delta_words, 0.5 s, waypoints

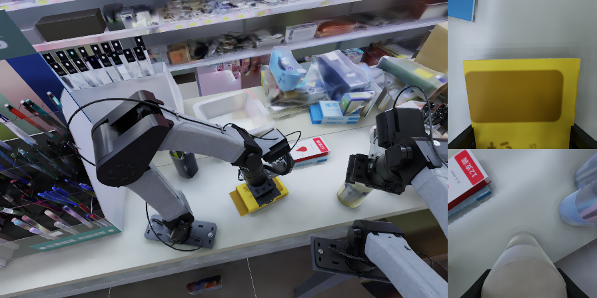R 315 510 299, 15 91 40, 94 0 -34, 64. L 64 609 330, 22 97 9, 40 -1 -92, 84. Camera 630, -7 77 63, 100 9 0

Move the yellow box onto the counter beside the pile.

R right 0 tipaway 0 close 14 L right 1 up 2 tipright 1 close 14
